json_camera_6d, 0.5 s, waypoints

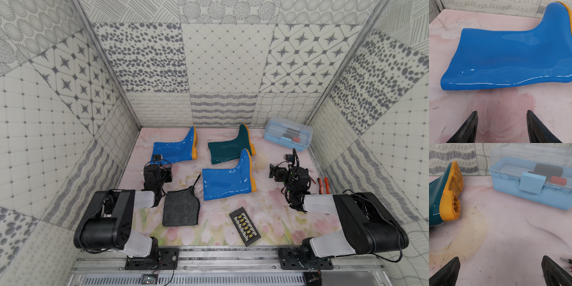R 346 122 830, 3 -45 89, 100 2 -2, 92. L -267 138 840, -5 -32 94, 100 -9 2, 56. Camera 801, 1 -63 -77
{"right": {"position": [0.346, 0.122, 0.830], "rotation": [0.008, -0.894, -0.448, 1.000, 0.019, -0.020], "gripper": 0.092}, "left": {"position": [-0.267, 0.138, 0.840], "rotation": [-0.080, -0.942, -0.327, 0.996, -0.092, 0.022], "gripper": 0.056}}

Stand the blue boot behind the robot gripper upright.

{"right": {"position": [0.346, 0.122, 0.830], "rotation": [0.008, -0.894, -0.449, 1.000, 0.019, -0.020], "gripper": 0.092}, "left": {"position": [-0.231, 0.111, 0.838], "rotation": [-0.660, -0.674, -0.331, 0.750, -0.568, -0.339], "gripper": 0.056}}
